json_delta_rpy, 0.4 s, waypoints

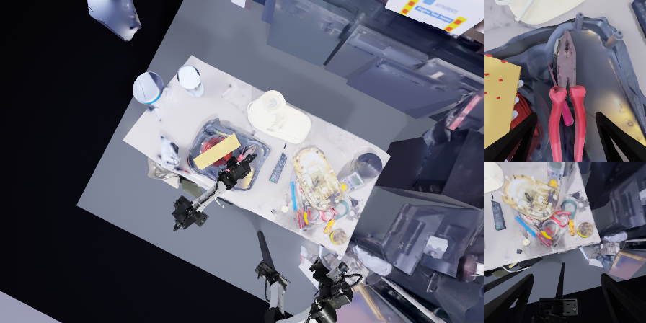R 278 -357 325, 50 -2 -87, -2 -100 1, 94. L 408 257 93, 47 11 -88, -10 -98 -18, 83. Camera 378 219 1416, 3 3 -100, 62 -78 0

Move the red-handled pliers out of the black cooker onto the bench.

{"right": {"position": {"x": 0.0, "y": 0.0, "z": 0.1}}, "left": {"position": {"x": 3.9, "y": 2.3, "z": -26.4}, "rotation": {"roll": 0.0, "pitch": 1.4, "yaw": 1.0}}}
